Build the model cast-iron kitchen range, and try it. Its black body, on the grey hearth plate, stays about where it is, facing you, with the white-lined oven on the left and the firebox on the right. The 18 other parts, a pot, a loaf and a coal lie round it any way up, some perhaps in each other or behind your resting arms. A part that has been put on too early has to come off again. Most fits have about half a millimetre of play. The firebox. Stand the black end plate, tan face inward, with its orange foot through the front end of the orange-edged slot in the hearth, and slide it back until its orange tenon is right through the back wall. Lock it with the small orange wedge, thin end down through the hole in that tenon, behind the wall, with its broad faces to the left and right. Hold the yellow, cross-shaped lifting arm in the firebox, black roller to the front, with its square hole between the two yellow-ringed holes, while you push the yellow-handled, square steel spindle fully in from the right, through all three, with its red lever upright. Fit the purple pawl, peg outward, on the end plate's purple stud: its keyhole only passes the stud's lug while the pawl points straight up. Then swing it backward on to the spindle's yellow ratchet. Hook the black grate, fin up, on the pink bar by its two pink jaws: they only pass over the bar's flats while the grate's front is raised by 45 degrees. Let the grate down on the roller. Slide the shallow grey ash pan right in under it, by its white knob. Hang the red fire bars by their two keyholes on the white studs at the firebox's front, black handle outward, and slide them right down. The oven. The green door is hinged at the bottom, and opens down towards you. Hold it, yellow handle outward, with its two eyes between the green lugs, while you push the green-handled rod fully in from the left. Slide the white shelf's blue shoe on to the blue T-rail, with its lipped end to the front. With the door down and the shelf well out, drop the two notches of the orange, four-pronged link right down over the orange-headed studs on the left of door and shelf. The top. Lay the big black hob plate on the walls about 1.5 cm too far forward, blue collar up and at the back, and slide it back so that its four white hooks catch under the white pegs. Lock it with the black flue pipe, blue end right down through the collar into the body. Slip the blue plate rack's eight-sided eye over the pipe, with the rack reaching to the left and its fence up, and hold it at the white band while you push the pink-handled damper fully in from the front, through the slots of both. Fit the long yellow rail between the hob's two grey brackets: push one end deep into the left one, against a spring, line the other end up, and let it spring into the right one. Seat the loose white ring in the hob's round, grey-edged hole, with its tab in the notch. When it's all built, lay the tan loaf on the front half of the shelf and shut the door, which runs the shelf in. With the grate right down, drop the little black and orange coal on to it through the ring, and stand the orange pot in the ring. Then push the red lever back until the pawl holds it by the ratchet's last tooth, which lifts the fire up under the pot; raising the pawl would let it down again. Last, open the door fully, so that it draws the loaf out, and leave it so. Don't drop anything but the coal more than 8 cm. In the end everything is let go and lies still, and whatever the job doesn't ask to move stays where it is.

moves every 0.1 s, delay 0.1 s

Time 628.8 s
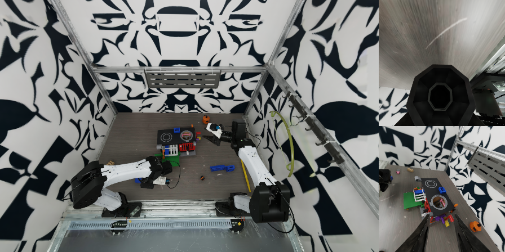C551 R522660366413528539531470590043 L442711317464592511497511401036

L539443535524468468490
L536442542525466468490
L536441548526465468490
L534441556527464467490
L534439563530464467490
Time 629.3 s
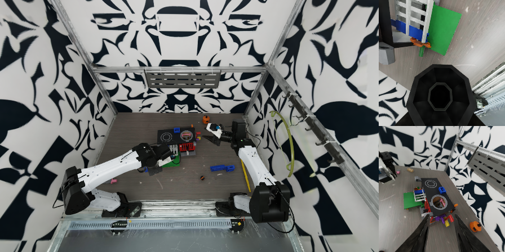C551 R522660366413528539531470590043 L456689331491595530543531415036

L532444567529465469490
L532448569528468471490
L530453569527469473490
L528454569528470473490
L527457567528472474490
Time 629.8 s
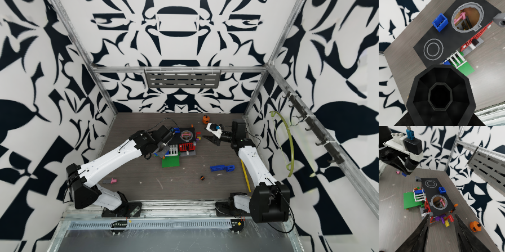C551 R522660366413528539531470590043 L465672353501584554580531449036

L526458567528473475490
L524463563527475477490
L523465560526477478490
L520470554525480480490
L519472550523482481490
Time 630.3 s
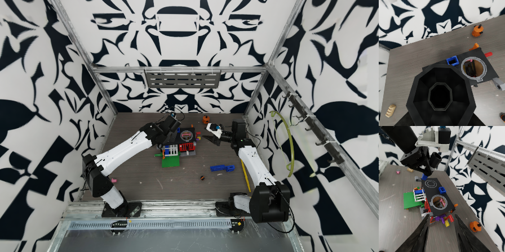C551 R522660366413528539531470590043 L472666373499571571596522480036

L517474545522484482490
L516475541521485483490
L515477536520487484490
L514478533519488485490
L514480530518489486490
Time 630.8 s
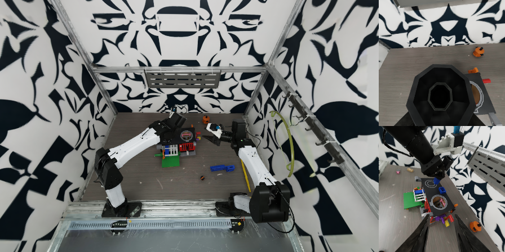C551 R522660366413528539531470590043 L477666385494561579599512498036

L514481528517491487490
L513484525516493489490
L512486521514495490490
L507493515511496493490
L503501510508496495490
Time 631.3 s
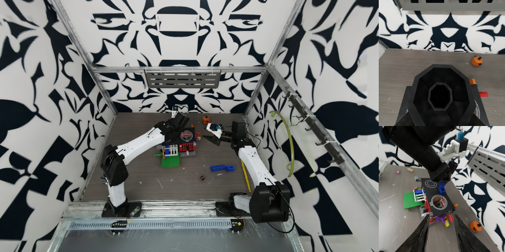C551 R522660366413528539531470590043 L480667391493555583600506505036

L501502507507497496490
L502498507507497496490
L503492508508497496490
L504487509509497495490
L503488509509497495490
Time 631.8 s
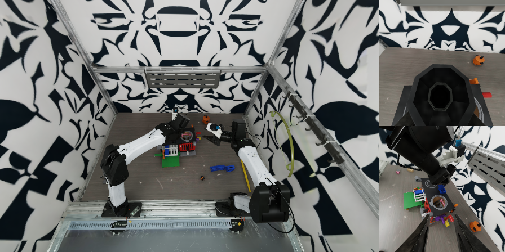C551 R522660366413528539531470590043 L480670391492556583600506506036

L504488508508498495490
L504490507507498496490
L503491506506499496490
L503492504504499497490
L503495502503500498490
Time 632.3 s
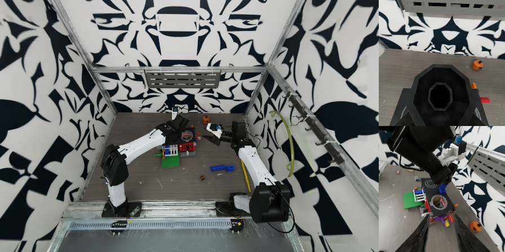C551 R522660366413528539531470590043 L480668393491551586600503508036

L502496501
L502498500
hold
hold
hold
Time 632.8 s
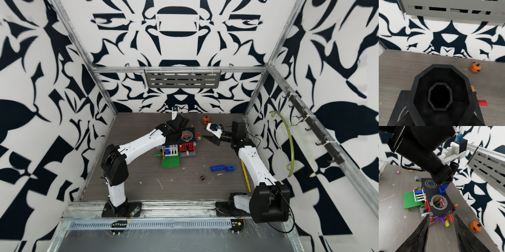C551 R522660366413528539531470590043 L481668393492549587600501509036

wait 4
L500503500
L500505500499500499490
L500505501
L501502501
L502500501
L502500501
L502500501
L502500501
L502500501
L502500501
L502501501
hold
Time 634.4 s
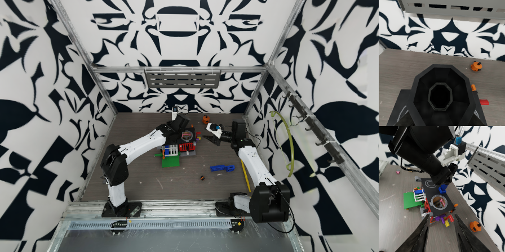C551 R522660366413528539531470590043 L481669393492550586600502509036

hold
hold
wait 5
L501503500
L502505499501499501490
L502508499
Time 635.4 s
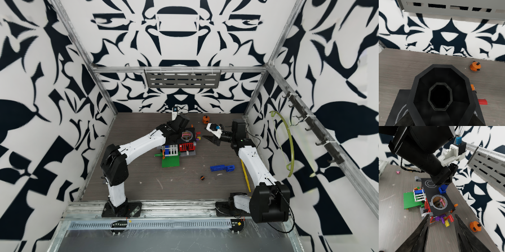C551 R522660366413528539531470590043 L481669393493550586600500508036

L501510499
L500509499
L500506499
L501504499
L501503498
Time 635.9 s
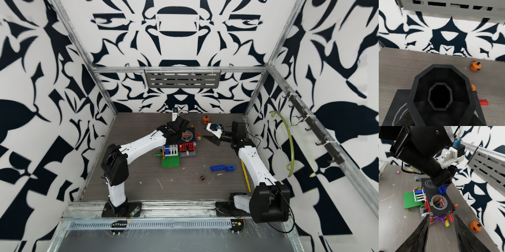C551 R522660366413528539531470590043 L481670393493550587600500508036

L500504498
L500504498
L499503499
L499502499
L499502499
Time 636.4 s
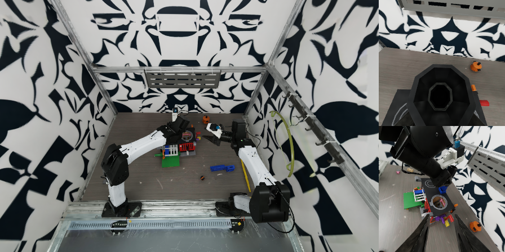C551 R522660366413528539531470590043 L481671393492549587600500509036

L499502499
hold
L500502499
L501502499
L501502499
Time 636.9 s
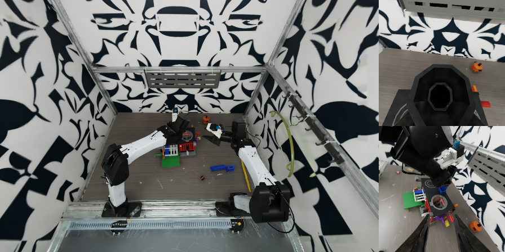C551 R522660366413528539531470590043 L481671394491548587599501510036

L501502499
L500502499
hold
L501502499
L500502499
hold
L501502499
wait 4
L501504499498501500490
L501507499
L502510498497501501490
L502513498497502501490
L502515498496502501490
L502517499497502501490
L501520499497501501490
L500522499496501501490
L500500500500500500490
L500500500500500500490
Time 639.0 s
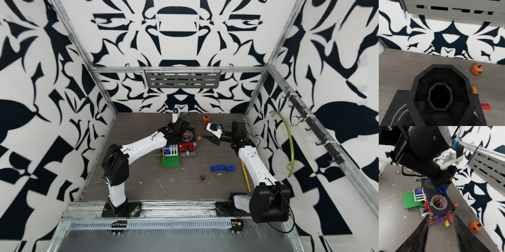C551 R522660366413528539531470590043 L481671394490546588599500511036

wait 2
L500498500
L500495500
L500492500
L500489500
L501489500
L501489501
L502490502
L502489502
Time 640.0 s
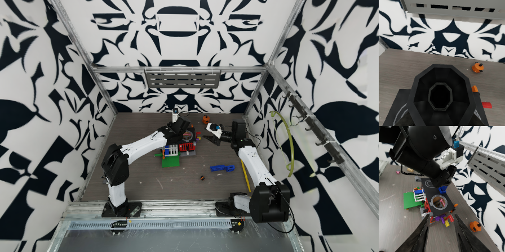C551 R522660366413528539531470590043 L481671393489547587599502511036

L502489502
L502489502
L502490503502500498490
L502490503503500497490
L501491503502500498490
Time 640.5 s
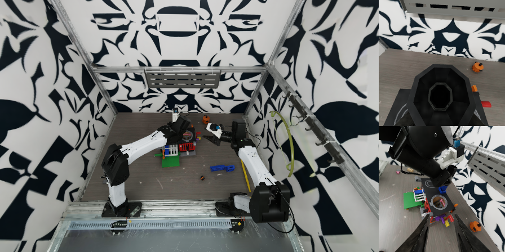C551 R522660366413528539531470590043 L481670393490548587599502511036

L501494502
L501494502
L500496501
L499498501
L499498501
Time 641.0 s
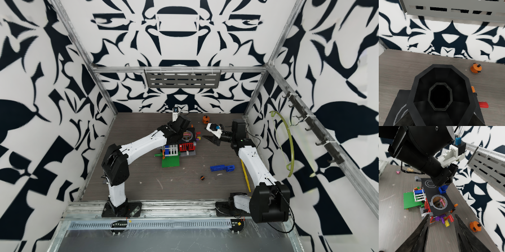C551 R522660366413528539531470590043 L481669394490547588599501510036

L499498501
L500498500
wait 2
L500497498499501500490
L500495495497502500490
L500498495497502500490
L499502496
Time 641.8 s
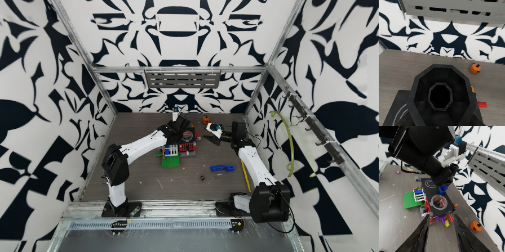C551 R522660366413528539531470590043 L482668394491547588600500510036

L498504496
L497504496
L497504496
L497503496
L497503496
L497503496
L497503496
L497503496
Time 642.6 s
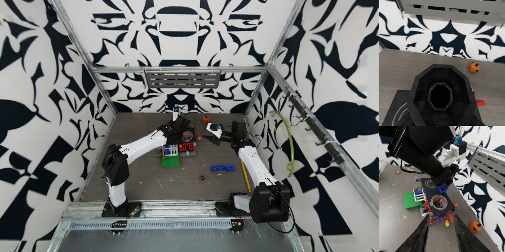C551 R522660366413528539531470590043 L482669393492548587600500509036

L497501497
L498498498
L498495499
L499495499
L500497500
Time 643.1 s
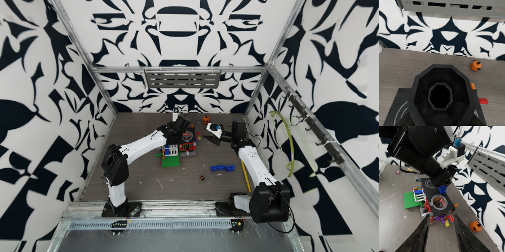C551 R522660366413528539531470590043 L482670392492550586600501508036

L500499500
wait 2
L499501502500499500490
L497501503
L498501503
L499501502
L499501502
L499501502
L499501502
L499501502
L499501502
L499501502
L499501502
L499501502
L499501502
L500501502
hold
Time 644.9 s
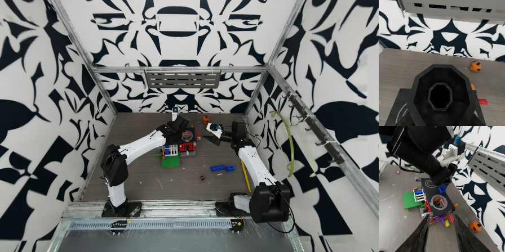C551 R522660366413528539531470590043 L481669393492549587600501509036

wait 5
L501503501
L501506501
L501508501
L501511501
L501511500
L500512500
L500511500
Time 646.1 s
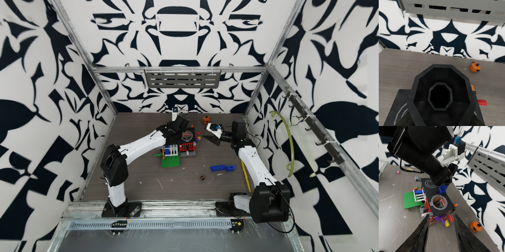C551 R522660366413528539531470590043 L481669393492549587600500509036

L500511499
L499511499
L499511499
L499509499
L500504500
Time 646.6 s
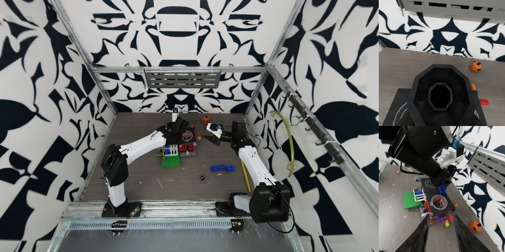C551 R522660366413528539531470590043 L481671393492549587600501509036

hold
hold
hold
L500503500
L500506499499500500490
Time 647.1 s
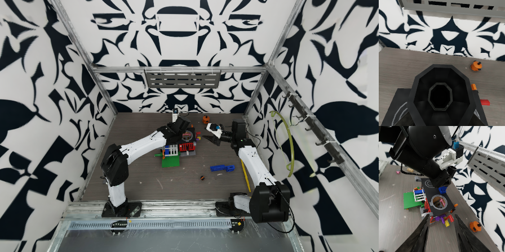C551 R522660366413528539531470590043 L481671393492549587600501509036

L501509499498501500490
L502510499
L502511499498501501490
L501513499
L501512500
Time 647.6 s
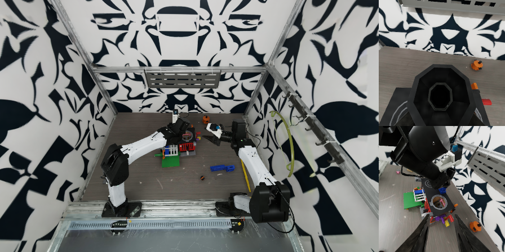C551 R522660366413528539531470590043 L481674393492550586600501509036

L501511500
L501511500
L501508500
L501508500
L500508500
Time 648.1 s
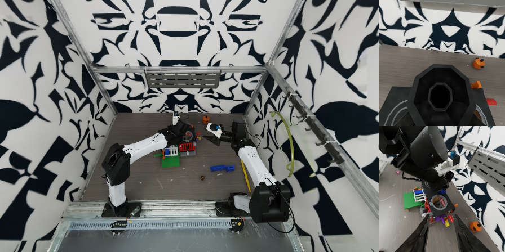C551 R522660366413528539531470590043 L481677393492550586600501509036

L500507500
L500508500
L500509500
L500508500
L500509499
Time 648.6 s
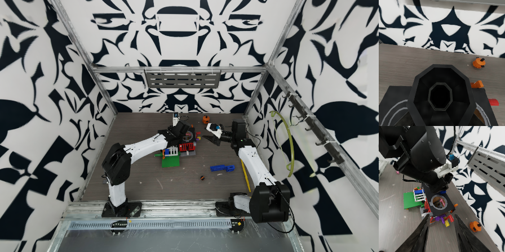C551 R522660366413528539531470590043 L481680393492550586600501509036

L500509499
L500509499
L499511498498500502490
L500500500500500500490
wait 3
L501501499
L502501497
L502502497
L501502498
L501502498
L501501498
L501502498
L501502498
L501502498
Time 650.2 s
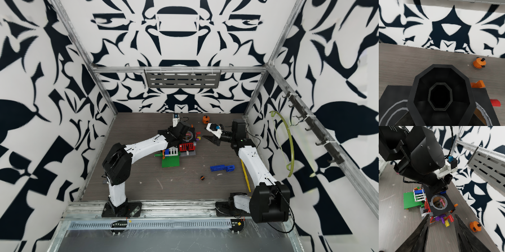C551 R522660366413528539531470590043 L481681393492549587600500509036

L501502498
L500502498
L500502499499501501514
L500501499499501501514
L500502499499501501513
hold
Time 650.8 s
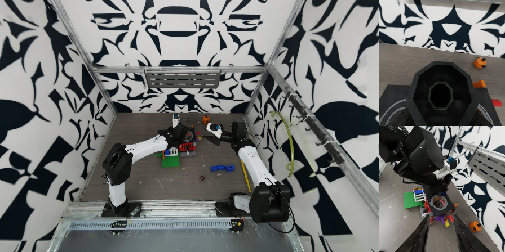C551 R522660366413528539531470590043 L481681393491549587600501509049

hold
hold
hold
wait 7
L500498500
L501498500
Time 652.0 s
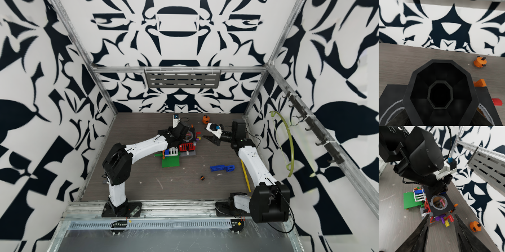C551 R522660366413528539531470590043 L481682392492550586600501509049

L501498500
L501497500
L500497501
L500497501
L500497501
L501497500
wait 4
L496497488498498501500
L493494475497496502500
L498487468497497499500
